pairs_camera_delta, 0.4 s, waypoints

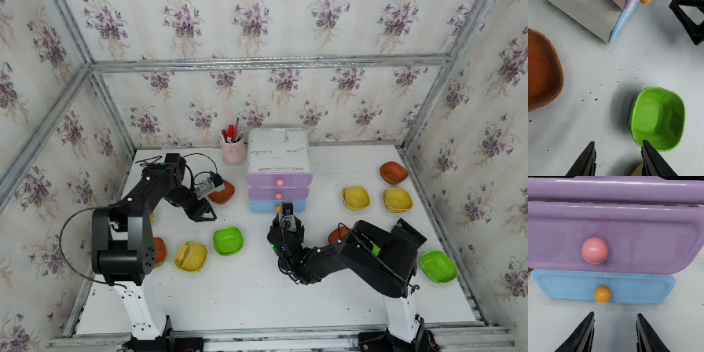R 68 132 945, -2 -56 83, 100 -2 1, 43. L -171 119 918, 52 49 70, 53 46 -71, 43. Camera 877, 0 -64 -77

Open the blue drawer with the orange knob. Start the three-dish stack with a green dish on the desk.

R: position x=-11 y=+8 z=+9 rotation rx=+0.3 ry=+0.5 rz=+0.9 grip=-1 | L: position x=+13 y=+4 z=-5 rotation rx=-4.3 ry=+4.7 rz=+2.2 grip=-1
